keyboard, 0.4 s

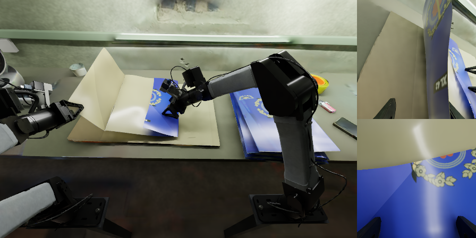R -44 497 513, -74 63 22, 30 2 95, 92. L -364 396 390, 26 46 85, 87 -50 1, 53. Camera 536, 1 75 66, 100 -1 0

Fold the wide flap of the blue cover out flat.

L> a23 f17 q1 l10 x1
